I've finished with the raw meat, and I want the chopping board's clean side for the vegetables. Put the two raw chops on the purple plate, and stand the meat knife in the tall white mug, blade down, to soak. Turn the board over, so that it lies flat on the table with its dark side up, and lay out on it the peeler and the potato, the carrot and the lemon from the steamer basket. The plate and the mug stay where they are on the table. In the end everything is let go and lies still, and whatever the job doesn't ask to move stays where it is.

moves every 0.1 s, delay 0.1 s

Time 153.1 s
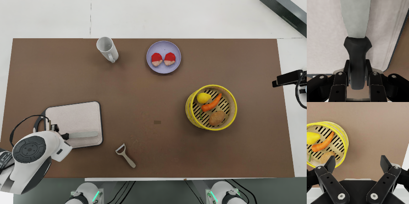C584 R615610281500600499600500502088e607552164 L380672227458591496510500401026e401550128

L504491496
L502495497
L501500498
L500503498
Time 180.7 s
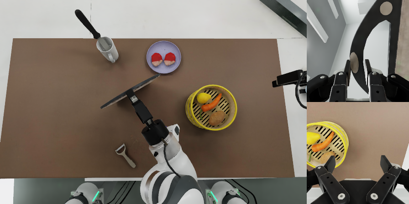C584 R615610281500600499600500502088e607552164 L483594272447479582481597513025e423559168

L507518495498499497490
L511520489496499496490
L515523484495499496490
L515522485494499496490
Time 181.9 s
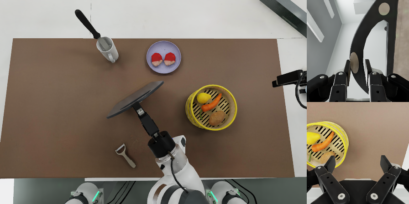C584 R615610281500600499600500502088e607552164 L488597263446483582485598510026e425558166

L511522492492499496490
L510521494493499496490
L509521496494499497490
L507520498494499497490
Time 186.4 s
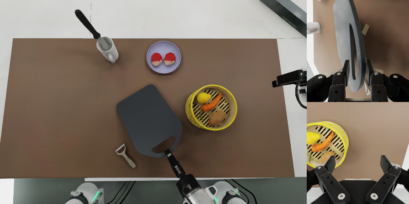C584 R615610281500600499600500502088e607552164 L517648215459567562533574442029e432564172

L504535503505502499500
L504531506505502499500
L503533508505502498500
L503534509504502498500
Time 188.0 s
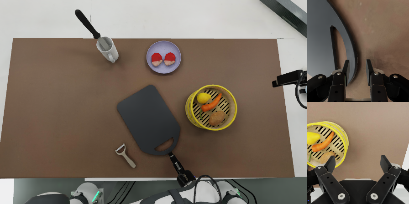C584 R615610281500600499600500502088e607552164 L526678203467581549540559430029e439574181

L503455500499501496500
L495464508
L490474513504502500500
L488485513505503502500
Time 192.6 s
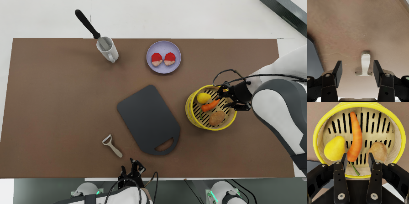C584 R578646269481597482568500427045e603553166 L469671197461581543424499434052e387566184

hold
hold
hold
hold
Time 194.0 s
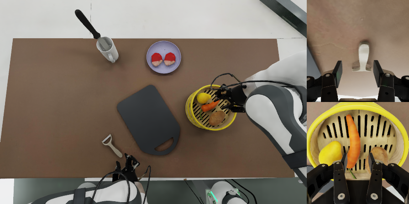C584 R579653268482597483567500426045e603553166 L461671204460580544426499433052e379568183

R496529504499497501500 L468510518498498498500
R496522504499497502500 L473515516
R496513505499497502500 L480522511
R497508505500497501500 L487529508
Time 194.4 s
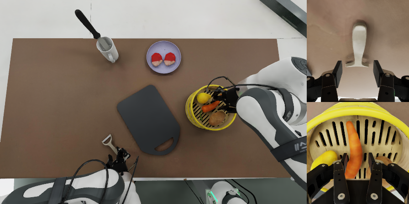C584 R579661268482597483566499425045e603554169 L451674211459581542428500431052e368573183

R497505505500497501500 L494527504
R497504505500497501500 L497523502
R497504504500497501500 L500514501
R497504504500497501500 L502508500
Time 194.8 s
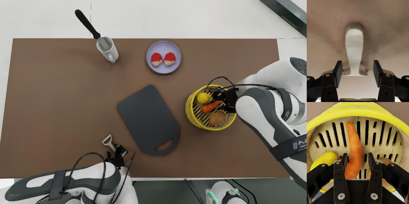C584 R579662268481597483567499425045e603554169 L447680213460582542427499432052e366575183

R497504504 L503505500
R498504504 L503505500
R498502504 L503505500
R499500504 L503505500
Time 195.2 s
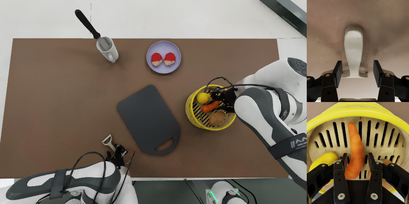C584 R578663268481597482568500427045e603554170 L447681213460582541427499432052e366575183

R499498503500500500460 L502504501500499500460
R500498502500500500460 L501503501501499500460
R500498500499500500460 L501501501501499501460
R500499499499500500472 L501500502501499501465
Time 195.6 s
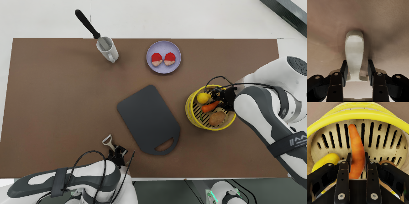C584 R578663269481597483568500427027e603554171 L448682212461583540427499431028e366575184

R500500498499500500476 L500499502501499501480
R500500498499500500476 L499499503501499501482
R500499498499500500476 L499499503501499501482
L499499502501499501482
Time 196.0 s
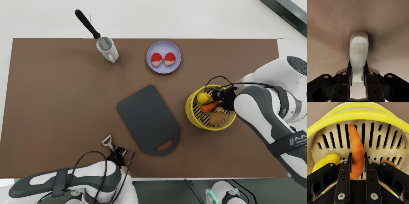C584 R578663270481597482568500427025e603555171 L448682212461582541427500431018e366575184

L499499502
hold
hold
hold
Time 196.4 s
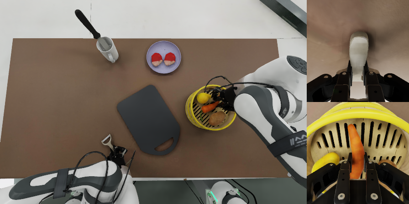C584 R578663269481596482569500427025e603555171 L448682213460582542428500431018e367573183

R501489500 L501488498
R501478500 L501476498
R501465500 L500468497
R502456499 L498465497
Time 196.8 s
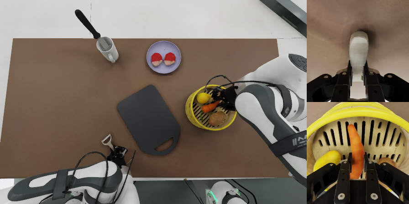C584 R577660270481596481569500428025e603554171 L449680213460581542428501430018e368573183

R503462497 L495474497
R504471496 L493484497497501500490
R505480495 L492491496496501500490
R506486495 L492494496496500500490
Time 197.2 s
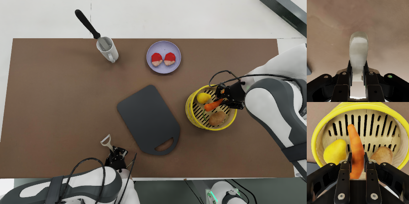C584 R577651270480596481570500428025e603554169 L450673214460580544428502431018e367572181

R506487495 L492494495496500500490
R506489495 L492494495496500500490
R506491495 L494495496496500499490
R506493495 L497496497497500498490
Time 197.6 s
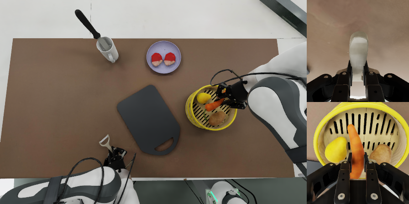C584 R577649271480596481570500429025e603554169 L448672213458580543428500431018e367572181

R506494495 L499499497497500498490
R505495495 L500501497
R504497495 L501502497
R503500495 L501502498
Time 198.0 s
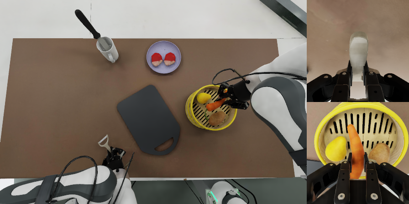C584 R577647270480596482569500427025e603553168 L448671213459582541428499430018e363574181

R502502496 L500502499
R502503497 L500502499
R502503499
R502502501
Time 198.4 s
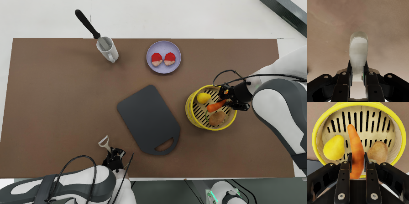C584 R578646269480596481568500427024e603553166 L448672213460582540428499431018e363575181

R502501502
R501500503
R500500503
R500500502
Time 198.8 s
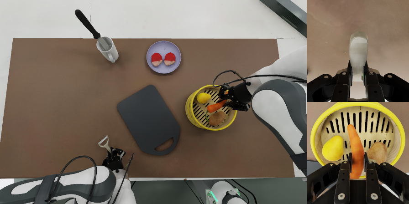C584 R578647269481596481568499427024e603553166 L448672212460582540428499431018e363575181

hold
hold
hold
L500500502
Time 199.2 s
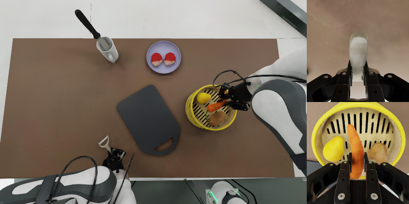C584 R578647269481596482568500427024e603553166 L448672212460582540428498431018e363575181

L500500502
L500499502
L500499502
L500499502
L501499502
L501499502
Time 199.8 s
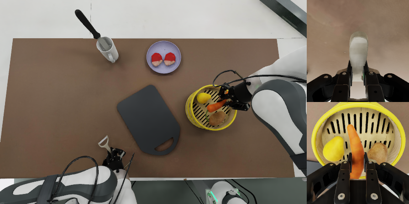C584 R578647269481596482568500427024e603553166 L448672212459582541428498431018e364574181

L502499501
hold
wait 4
L515499505500491499490
L530498510500481499490
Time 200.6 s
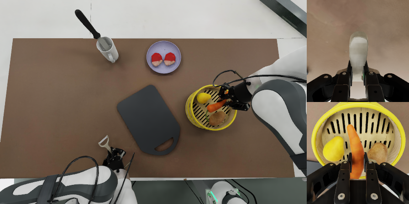C584 R578647269481596482568500427024e603553166 L448672213459582540429499430018e366574182

L547497517500469500490
L559493523501462503490
L566489529503459505490
L569485532504457505490
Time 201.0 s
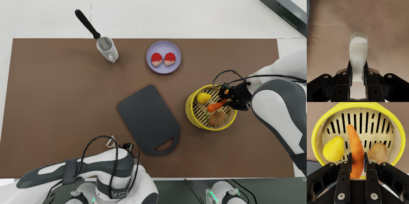C584 R578647269481596482568500427024e603553166 L461673215452585523453497412018e383570187

L568484532504457505490
L562487529501456504490
L557495524497456504490
L553507520493455503490
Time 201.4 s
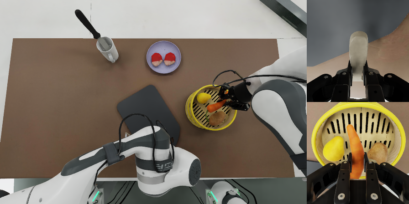C584 R578647269481596482568500427024e603553166 L485665225446584508496506400018e414569188

L549523515489458503490
L546537512487460503490
L533552507486468504490
L522561503486476505490
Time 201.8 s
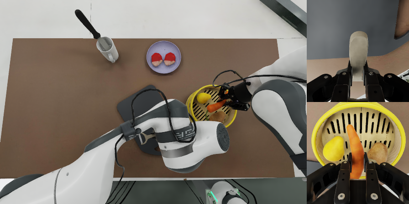C584 R578647269481596482568500427024e603553166 L503659233451586488537508407018e431579192

L507565497487485506490
L496563493488492506490
L489555490489496506490
L486548489490498506490
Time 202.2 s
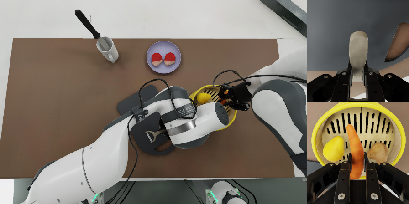C584 R578647269481596482568500427024e603553166 L510668236455586477551503414018e438590197

L486542490491499506490
L486538490492499506490
L487537490492499506490
L487537490492500506490
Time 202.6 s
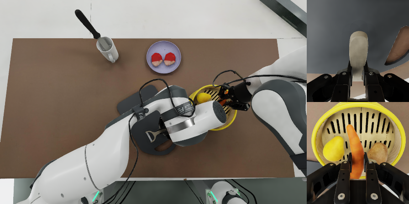C584 R578647269481596482568500427024e603553166 L510670236455586476552503414018e439591198

L486538490492500506490
L486538490491500506490
L487535490492500505490
L490528490493500504490
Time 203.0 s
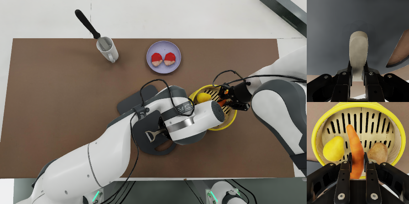C584 R578647269481596482568500427024e603553166 L509674235453584474552503415018e439593199

L493517493495500502490
L496505496
L498498499
L498498499
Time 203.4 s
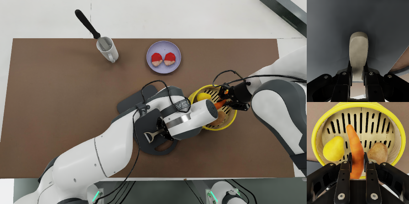C584 R578647269481596482568500427024e603553166 L507680233451582469553500415018e440597201

L498498499
L498498499
L498498499
L498498499
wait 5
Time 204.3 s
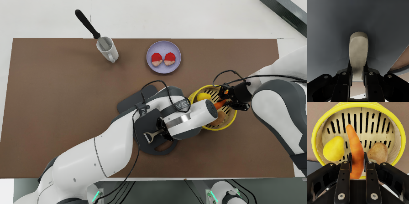C584 R578647269481596482568500427024e603553166 L507679233451581469552499415018e440597201

hold
hold
hold
hold
L500499501501501500520
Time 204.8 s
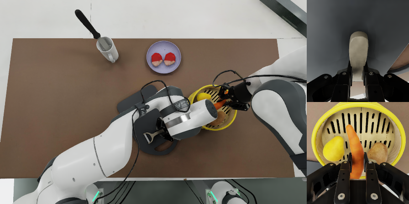C584 R578647269481596482568500427024e603553166 L507679233451581469552499415018e439597201

L500500501501501500520
L500500501501500500520
L500500501501500500511
hold
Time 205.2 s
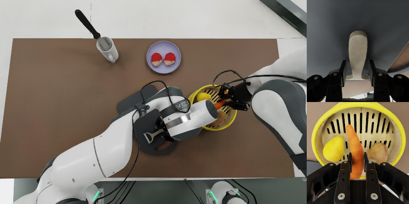C584 R578647269481596482568500427024e603553166 L507679233451582469552499415038e439596201

hold
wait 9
R479497501500501500490 L498487500
R457493502500502500490 L496474500
R432494503500504500490 L482463500
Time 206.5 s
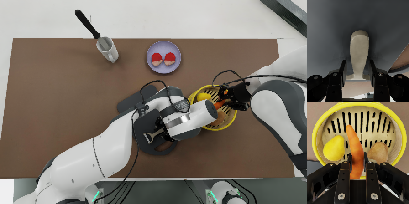C584 R576647269481597482568500427024e603553166 L507678233451582470552500415038e438595200

R416495505500505501490 L468456499
R409505507500505501490 L445460499
R407516509499506502490 L429466498
R402526509497506502490 L420473496
